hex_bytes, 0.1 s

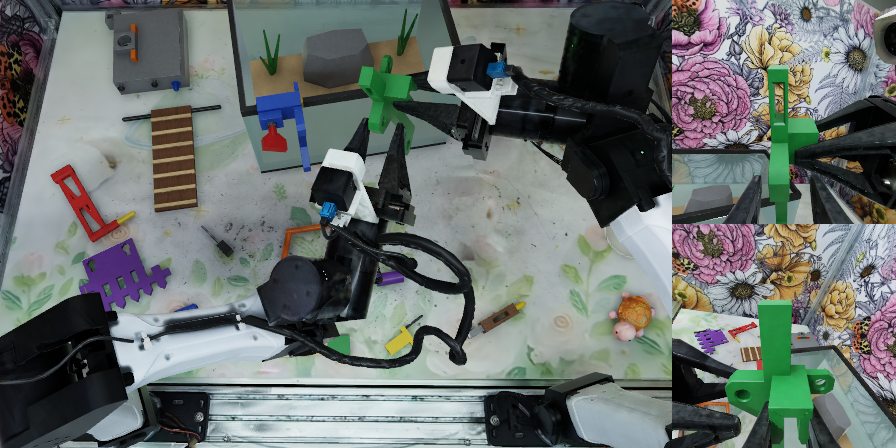R 69 477 318, -92 23 31, 23 -32 92, 23. L 40 499 284, 23 -33 91, 92 -23 -32, 36. Camera 844, -1 94 34, 100 2 0

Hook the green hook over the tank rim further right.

800800800800800800FFF8008008008008008009C1
